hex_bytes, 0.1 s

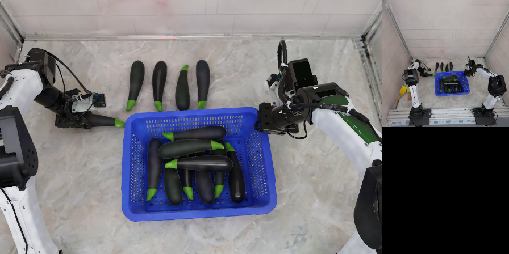R 178 783 378, -37 91 19, -93 -37 -5, 13. L -302 862 438, 40 91 2, -5 0 100, 39. Camera 883, 0 90 43, 100 0 0

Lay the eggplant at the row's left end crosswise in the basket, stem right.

800800800800800800ED27A77ED73980F7FB7FAA41
